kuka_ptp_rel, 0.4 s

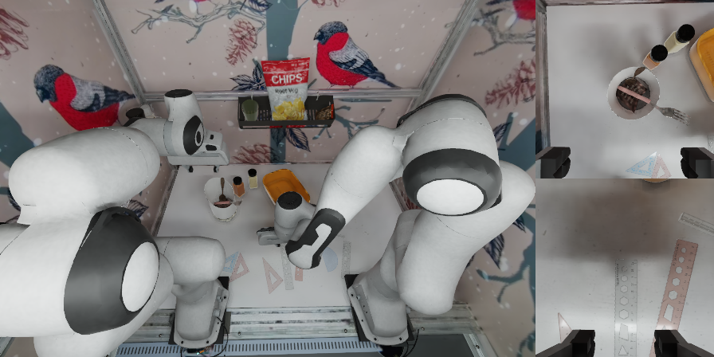R joints 69 5 -6 -165 3 169 101, 157 5 88, 0 0 -100, 9 -100 0, 42. L joints 0 -38 -1 -158 -1 119 45, 331 296 322, -1 0 -100, -2 -100 0, 78. Camera -210 69 894, 65 0 -76, -1 -100 -1

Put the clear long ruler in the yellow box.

R: PTP_REL {A1 -1.77, A2 3.67, A3 1.21, A4 1.10, A5 2.35, A6 2.65, A7 -2.88}
R: GRIP(41.7)
L: GRIP(78.0)
